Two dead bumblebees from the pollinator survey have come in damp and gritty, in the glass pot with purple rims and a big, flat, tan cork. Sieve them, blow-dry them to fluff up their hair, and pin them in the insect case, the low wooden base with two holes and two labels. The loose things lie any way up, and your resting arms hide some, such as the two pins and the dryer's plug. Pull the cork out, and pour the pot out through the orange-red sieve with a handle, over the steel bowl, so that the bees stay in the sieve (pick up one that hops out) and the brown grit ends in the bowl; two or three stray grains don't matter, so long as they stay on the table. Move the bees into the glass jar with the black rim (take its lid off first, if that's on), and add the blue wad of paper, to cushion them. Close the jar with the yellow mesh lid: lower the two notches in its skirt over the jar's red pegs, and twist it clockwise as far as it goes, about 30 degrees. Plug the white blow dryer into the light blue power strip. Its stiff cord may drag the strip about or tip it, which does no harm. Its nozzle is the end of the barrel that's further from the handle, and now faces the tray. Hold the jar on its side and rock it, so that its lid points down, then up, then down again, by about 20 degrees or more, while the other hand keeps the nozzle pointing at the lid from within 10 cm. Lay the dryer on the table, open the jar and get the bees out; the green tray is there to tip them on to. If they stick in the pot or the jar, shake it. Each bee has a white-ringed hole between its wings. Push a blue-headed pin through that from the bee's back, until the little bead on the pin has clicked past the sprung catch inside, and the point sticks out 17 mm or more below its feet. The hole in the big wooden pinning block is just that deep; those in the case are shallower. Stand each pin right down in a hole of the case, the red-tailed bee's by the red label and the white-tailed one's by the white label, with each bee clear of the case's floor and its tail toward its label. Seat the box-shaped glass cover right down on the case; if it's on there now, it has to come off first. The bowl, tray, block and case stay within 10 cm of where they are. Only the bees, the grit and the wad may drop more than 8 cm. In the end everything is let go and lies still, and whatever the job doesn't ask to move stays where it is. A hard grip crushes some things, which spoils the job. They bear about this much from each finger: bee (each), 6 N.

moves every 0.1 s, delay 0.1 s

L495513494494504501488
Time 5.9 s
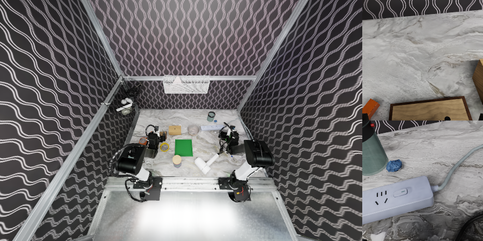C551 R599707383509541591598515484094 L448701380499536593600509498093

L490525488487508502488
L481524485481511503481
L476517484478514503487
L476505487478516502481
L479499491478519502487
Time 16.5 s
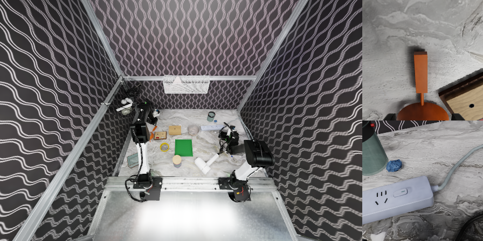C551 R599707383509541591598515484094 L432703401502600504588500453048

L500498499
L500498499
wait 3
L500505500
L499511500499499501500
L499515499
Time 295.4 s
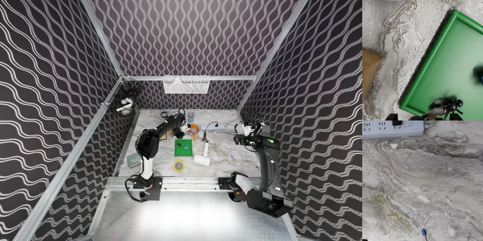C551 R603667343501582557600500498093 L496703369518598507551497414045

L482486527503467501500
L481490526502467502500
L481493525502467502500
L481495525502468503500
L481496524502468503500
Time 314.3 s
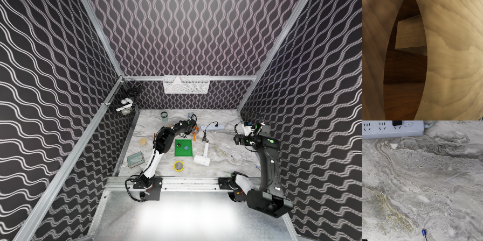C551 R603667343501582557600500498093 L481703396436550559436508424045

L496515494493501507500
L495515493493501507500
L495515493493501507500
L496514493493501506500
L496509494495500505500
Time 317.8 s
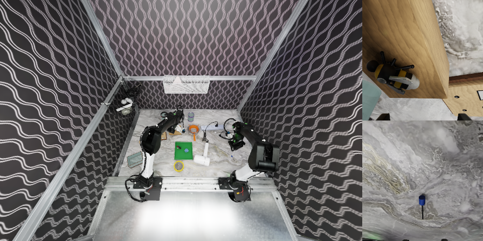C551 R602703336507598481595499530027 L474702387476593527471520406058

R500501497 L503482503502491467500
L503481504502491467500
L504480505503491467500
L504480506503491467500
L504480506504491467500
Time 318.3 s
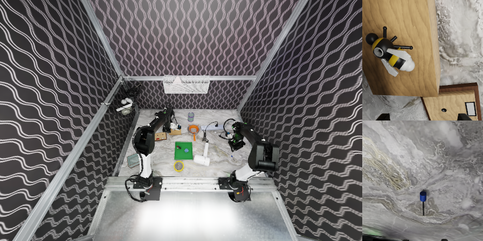C551 R602703335508597479595499530027 L469702385502598519491519402058

L504479506504491466500
L504478507504492467500
L504477508505492467500
L505477509505492467500
L504478507505492467500
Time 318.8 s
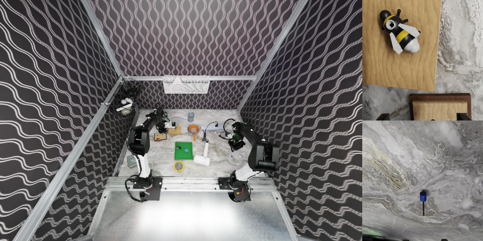C551 R602703335508597479595499530027 L464704384533593516512513402058

L503477508505492467500
L502477508506492468500
L503477508506493470500
L505476509507495475500
L506477509507496478500
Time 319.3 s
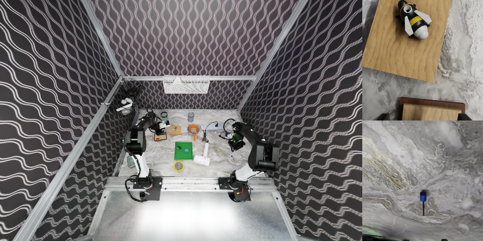C551 R602703335508597479595499530027 L461706384554582518526504404058

L505479508507496480500
L502483506506496480500
L500485506505496480500
L501483508506497484500
L504483508506499488500
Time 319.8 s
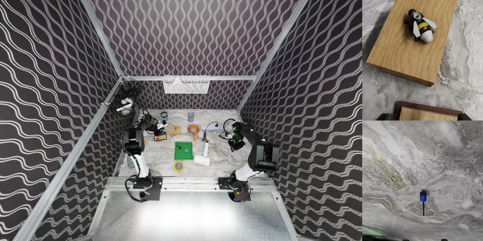C551 R602703335508597479595499530027 L460705384566572521532498405058

L506485507506500491500
L505487505505500492500
L504487505505500493500
L504488505505500494500
L503488505504500495500
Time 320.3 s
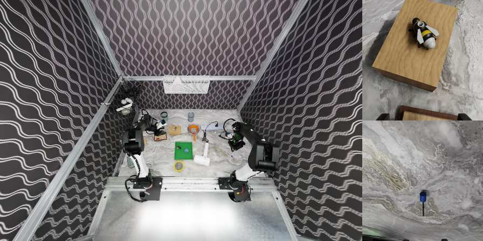C551 R602703335508597479595499530027 L461704385570567523533499406058

L502490503503500496500
L500492502502500498500
L499494501
L500495501
L500496501
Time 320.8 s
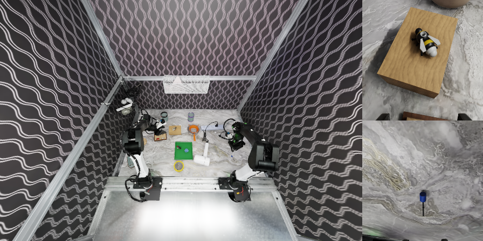C551 R602703335508597479595499530027 L462703385573564525533499406058

L500496501
L500496501
L500496501
L500497501
hold
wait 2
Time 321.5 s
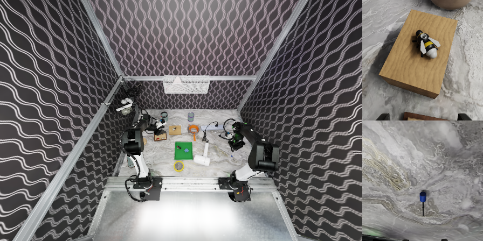C551 R602703335508597479595499530027 L462702385573564525533499406058

R502511501
R504521502
R504529498500499501500
R504530496
R504519499503498500500
R504516501503498500500
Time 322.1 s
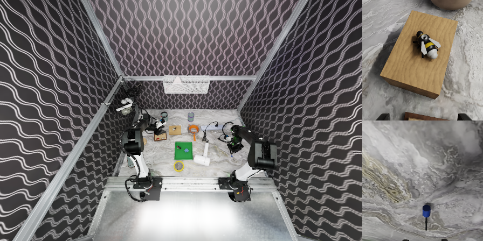C551 R602711333507597476595500531027 L462701386573564525533500406058

R505515502504498500500
R504516499
R504512499
R504509501
R504508501
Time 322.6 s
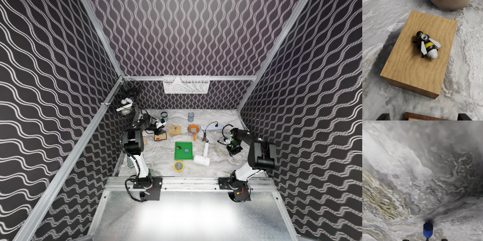C551 R603717332508597479595500532027 L462701386573564525533500406058

R504509499
R503509498
R503509498
R503509498
R503506499
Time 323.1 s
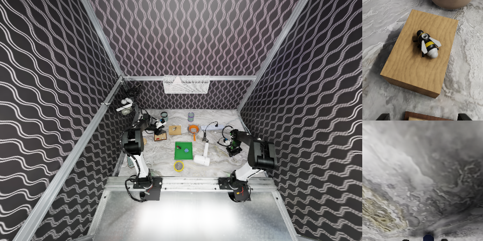C551 R603720331508598479595500532027 L462702386572564525533500406058

R503503500
R503501501
R503501500
R503501500
R503501501
R503501500
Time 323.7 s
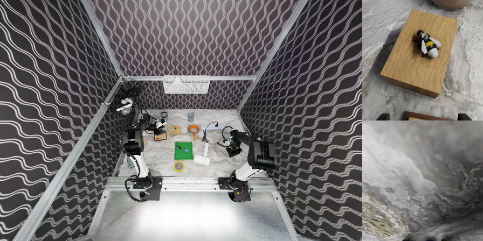C551 R603721331507598479595500533027 L462702386572564525533500406058

R503501501
R503501501
R503501500
R502501500
R502501500
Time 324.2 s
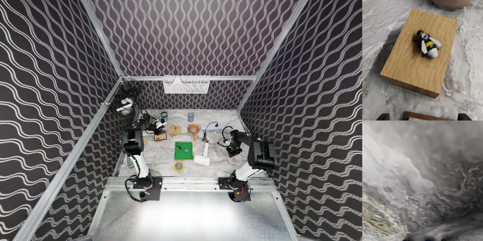C551 R603721331507598479594500533027 L462702386572564525533500406058

R502501500
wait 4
R501501500500500499474
R501501500500500499474
R500501500500500500490
R500501500500500500493
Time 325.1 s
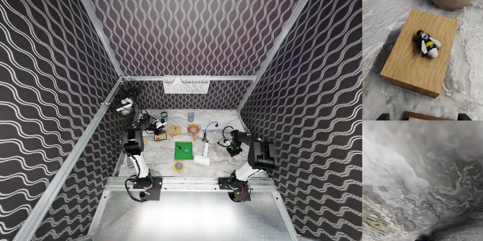C551 R604721331508598480594499533008 L462702386572564525533500406058

R500501500500500500493
R500501500500500500493
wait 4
R499489496
R497477493
R492464499505501501493
R487454505510501502493
R479449514517503503493
R472450518521504505493
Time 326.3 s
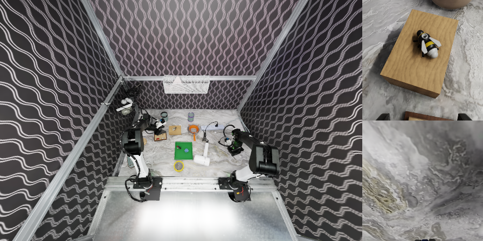C551 R603714331508599486595497532008 L462701386572564525533500406058

R462453520522505507493
R457455523523506508493
R455460525521506507493
R456463526519506507493
R458466527518507507493
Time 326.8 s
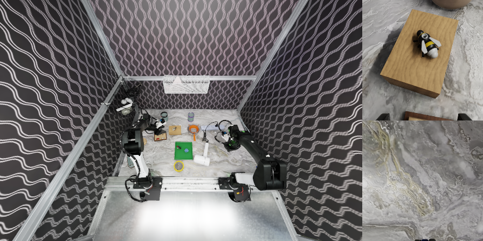C551 R589701339504599512595492530008 L462701386572564525533500406058

R471472522514507506493
R471472522515507505493
R468470524515507505493
R460467527517505505493
R470470524515505504493
